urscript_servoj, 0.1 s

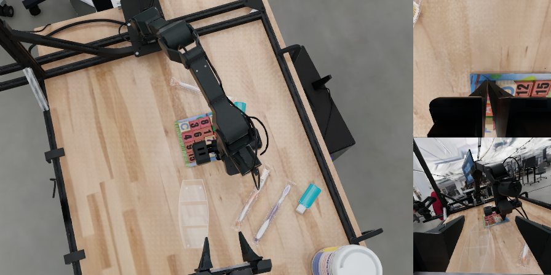R joints -5 0 -1 1 0 17, 26 -216 185, 11 99 -1, 95 -11 -28, 80. L joints 15 137 112 -67 1 16, 113 25 20, -2 4 -100, -100 2 2, 0. Camera -28 -254 1156, 9 28 -96, 96 -29 0
servoj([-0.0864, -0.0057, -0.0181, 0.0186, 0.0003, 0.2977]) # right
rq_move(0) # right
servoj([0.2566, 2.3830, 1.9510, -1.1747, 0.0141, 0.2805]) # left
rq_move(255) # left

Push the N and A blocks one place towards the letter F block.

servoj([0.2580, 2.3438, 1.8829, -1.1396, 0.0101, 0.2815]) # left
